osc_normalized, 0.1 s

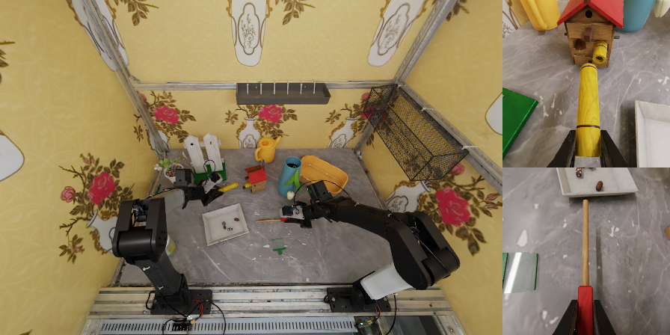R 277 -87 62, 9 70 -71, 98 6 18, 14. L 408 206 77, 42 -72 -56, -88 -47 -6, 21. Camera -59 61 802, 64 0 -77, -1 -100 -1

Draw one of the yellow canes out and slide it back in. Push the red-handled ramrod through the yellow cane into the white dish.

[0.000, 0.000, 0.000, 0.000, 0.000, 0.000, 1.00, 0.022, -0.017, -0.017, -0.020, 0.010, -0.037, 1.00]
